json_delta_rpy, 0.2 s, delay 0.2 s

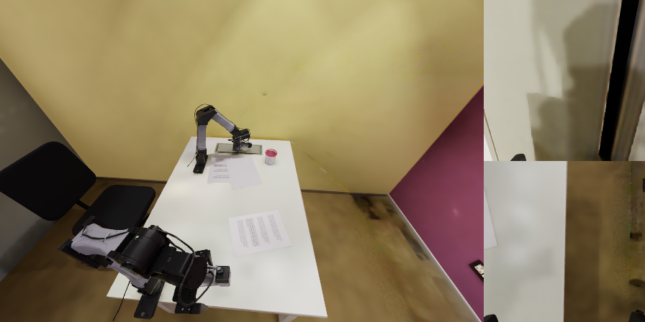R 275 -431 306, 44 1 -90, 3 -100 0, 92. L 264 583 22, 1 42 -91, 0 -91 -42, 50. Camera 384 -560 898, -6 75 -66, 100 8 0

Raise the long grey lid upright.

{"left": {"position": {"x": -0.5, "y": 0.1, "z": -1.7}}}
